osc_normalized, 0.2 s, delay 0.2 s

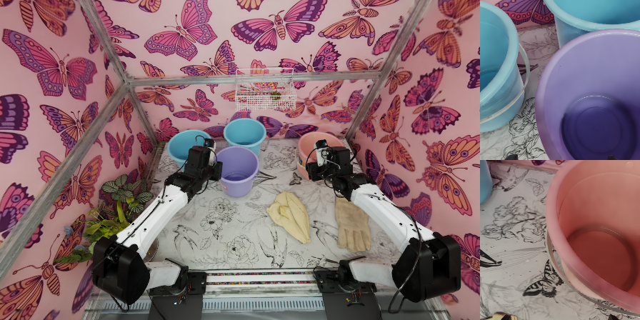R 383 -237 208, 78 8 -62, 15 -99 6, 56. L 378 180 234, 79 -16 -59, -21 -98 -2, 55. Camera -123 62 858, 64 1 -77, -1 -100 -2

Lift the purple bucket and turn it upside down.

[0.244, 0.042, 0.027, -0.072, 0.122, 0.068, -0.21, 0.081, -0.328, -0.003, 0.084, 0.062, -0.091, -0.20]
